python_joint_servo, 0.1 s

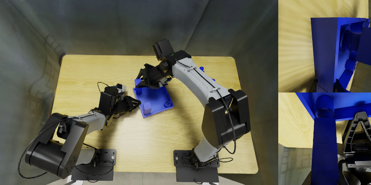R joints 24 107 81 -49 -43 111, 314 34 128, -11 70 -71, -99 -15 0, 29. L joints -19 90 18 25 37 -56, 250 37 23, 33 -74 -58, 20 -54 81, 23. Camera 39 25 781, 33 1 -94, 1 -100 0
right.servo_j([0.416, 1.872, 1.408, -0.855, -0.751, 1.935])
right.gripper.move(0.029)
left.servo_j([-0.332, 1.568, 0.321, 0.443, 0.638, -0.985])
left.gripper.move(0.023)

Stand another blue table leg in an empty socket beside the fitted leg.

right.servo_j([0.415, 1.880, 1.383, -0.829, -0.746, 1.933])
right.gripper.move(0.000)
left.servo_j([-0.337, 1.581, 0.312, 0.423, 0.610, -0.980])
left.gripper.move(0.022)
